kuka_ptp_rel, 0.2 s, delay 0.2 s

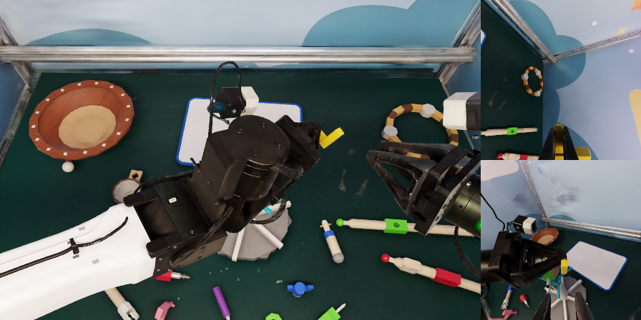R joints 9 41 52 -25 -33 7, 242 -172 346, 72 66 -21, 62 -75 -24, 22. L joints -58 91 74 2 -18 -77, 307 -95 311, 74 -63 -24, -2 -37 93, 10. Camera 4 10 703, 54 -1 -84, -1 -100 1

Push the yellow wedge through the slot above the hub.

R: GRIP(23.0)
L: PTP_REL {A1 -0.21, A2 0.12, A3 -0.29, A4 0.48, A5 -0.17, A6 0.06}
L: GRIP(0.0)
